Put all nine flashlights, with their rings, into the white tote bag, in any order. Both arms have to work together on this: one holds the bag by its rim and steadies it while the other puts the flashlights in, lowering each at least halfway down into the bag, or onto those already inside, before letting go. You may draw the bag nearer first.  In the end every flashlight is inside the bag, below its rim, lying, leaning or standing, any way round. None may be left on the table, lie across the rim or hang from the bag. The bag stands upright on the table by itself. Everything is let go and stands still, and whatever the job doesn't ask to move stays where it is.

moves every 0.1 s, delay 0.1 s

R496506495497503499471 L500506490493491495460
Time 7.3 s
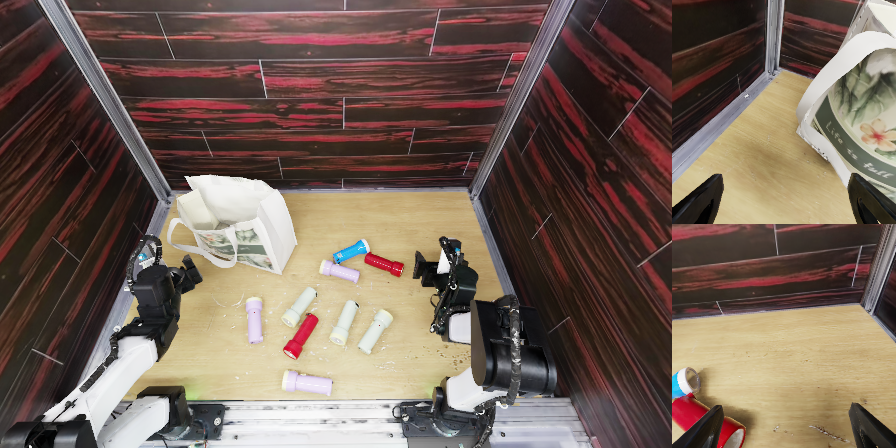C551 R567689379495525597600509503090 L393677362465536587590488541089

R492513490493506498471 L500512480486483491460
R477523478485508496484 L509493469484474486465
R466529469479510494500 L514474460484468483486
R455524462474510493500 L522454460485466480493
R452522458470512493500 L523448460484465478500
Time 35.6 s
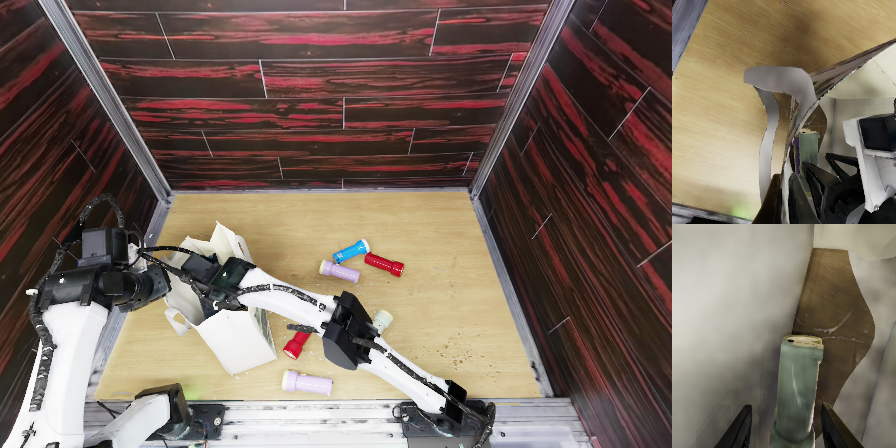C551 R425695339464592518583523550049 L404663339503587549590476537004

R499491503502501502500
R497480507504502505500
R495463511507503509500
R494447515509504513500
R495429518512505517500
R495413519514506520500
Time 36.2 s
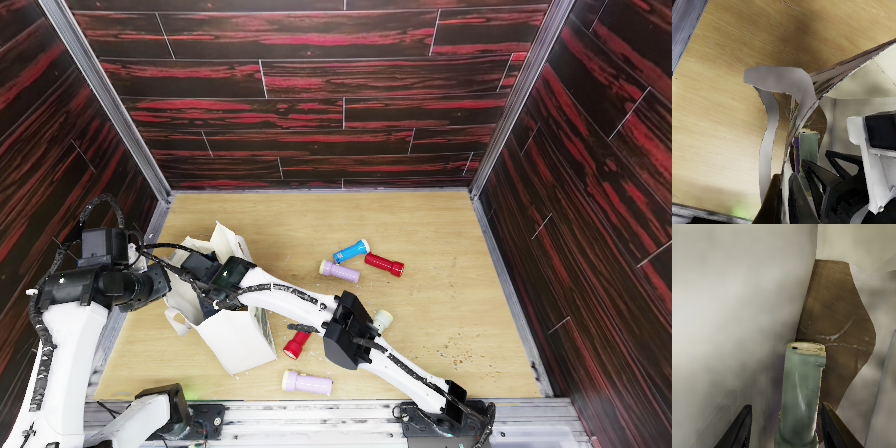C551 R424692341460590521583525550049 L404663339503587549590476537004

R499407515514507521500
R503409511513507520500
R513416496505509517500
R522421484498509514500
R531425472492510513500
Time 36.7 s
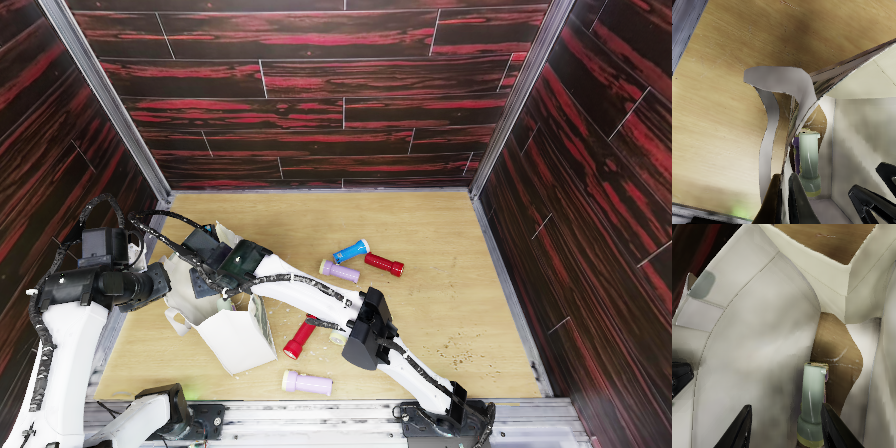C551 R424667344446578532580534550049 L404663339503587549590476537004

R540428464487510512500
R551435456482510512500
R560443452478510511500
R571466459475512507500
R576483468472514504500
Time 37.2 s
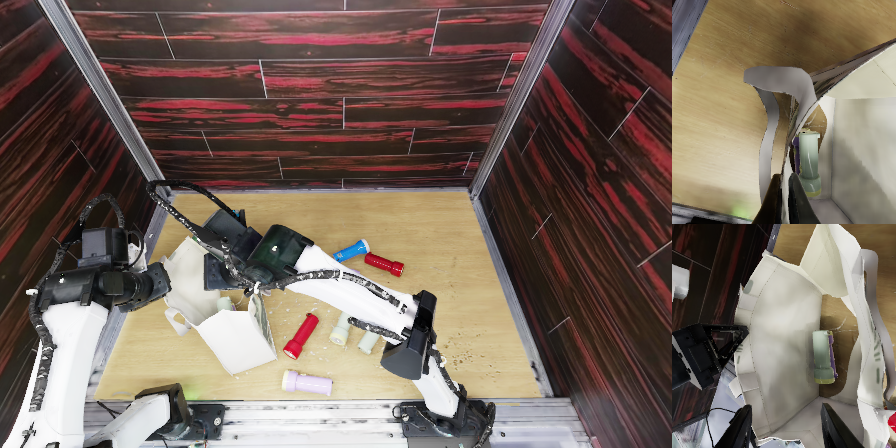C551 R441642332439575527579553532049 L404663339503587549590476537004

R574512484472515498500
R570532499473517494500
R558552507475517490511
R548562509476516488511
R537567510479516488507
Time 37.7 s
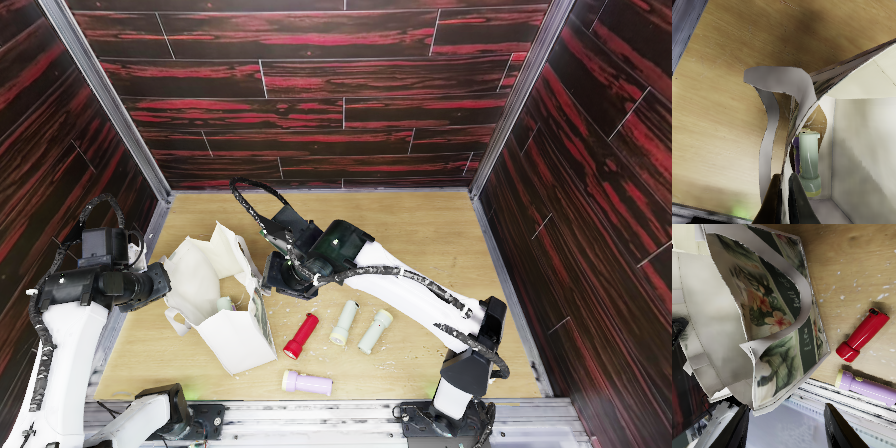C551 R469653332451586514586550497056 L404663339503587549590476537004

R530568511481516488500
R520568510483517488500
R511571510484517487500
R504568506486516487500
R501562501487516488500
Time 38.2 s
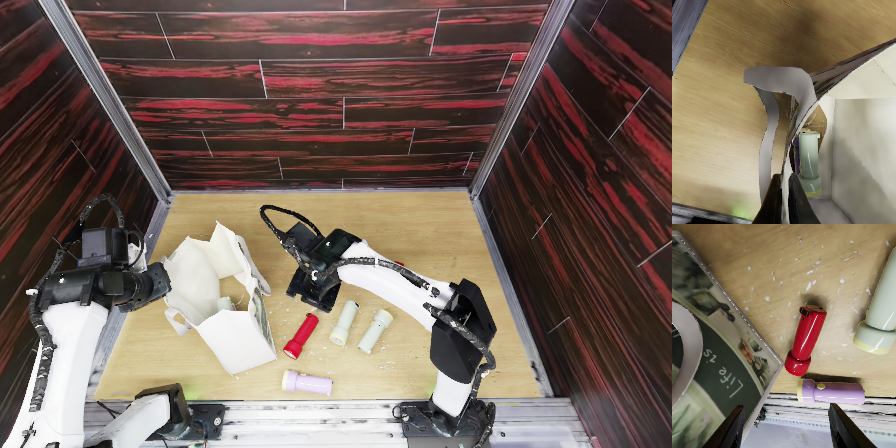C551 R480683336471596500591527469060 L404663339503587549590476537004

R499548497490514490500
R498538494492512492500
R498526493494508494500
R500518491495505495500
R501510491497502496500
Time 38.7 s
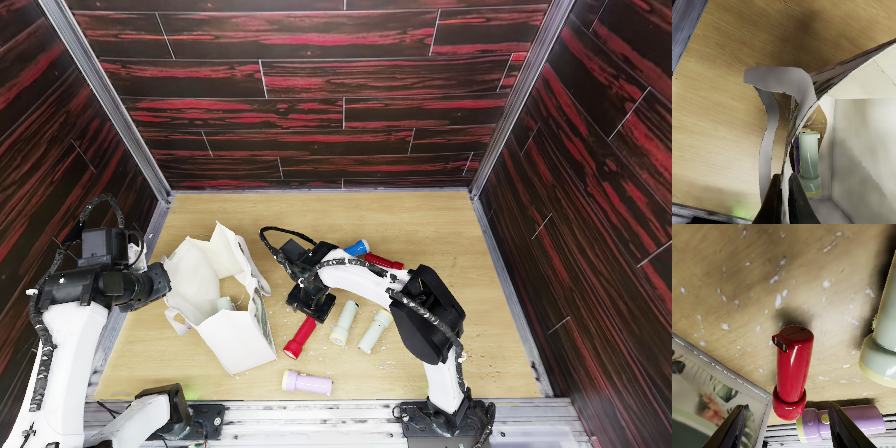C551 R480701337481598492588514455060 L404663339503587549590476537004

R502505492498502497500
R503504492498501497500
R504503493498501497500
R504503492498501497500
R504503492498501497500
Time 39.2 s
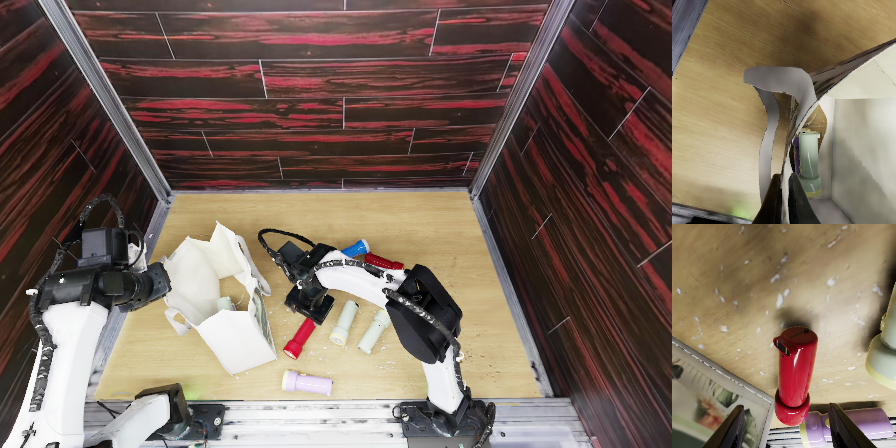C551 R479702336481598492588513454060 L404663339503587549590476537004

R504503493498501497500
R503501495498501498500
R504501497
R503500498
R502500499
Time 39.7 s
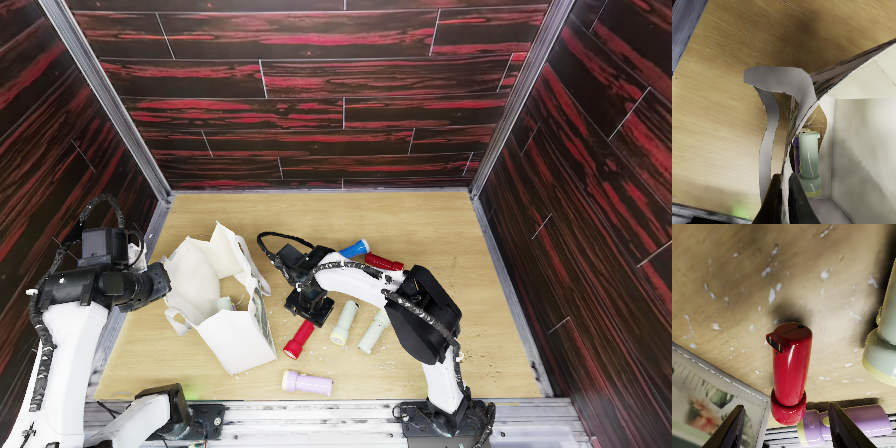C551 R479703335482598491587511453060 L404663339503587549590476537004

hold
hold
hold
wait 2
R497509505502502502500
R493518509503504504500
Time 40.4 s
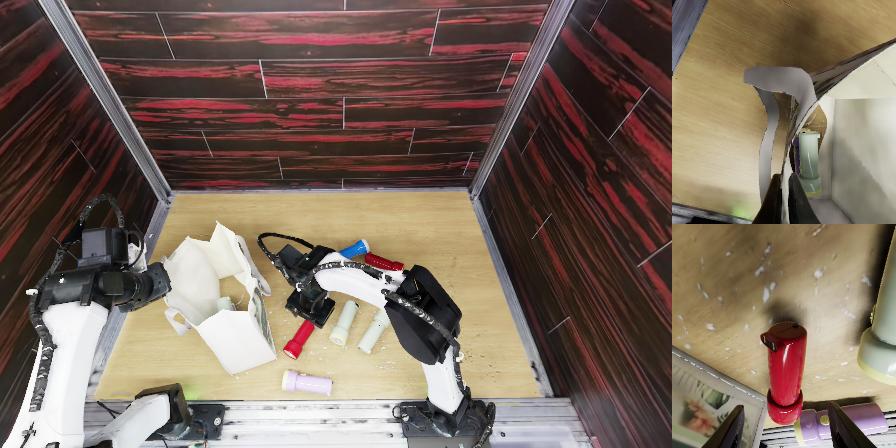C551 R480703334483598490588510453060 L404663339503587549590476537004

R493529507503504503500
R492534505502503503500
R492531502502502502500
R492525501502501502500
R493517501502500502500
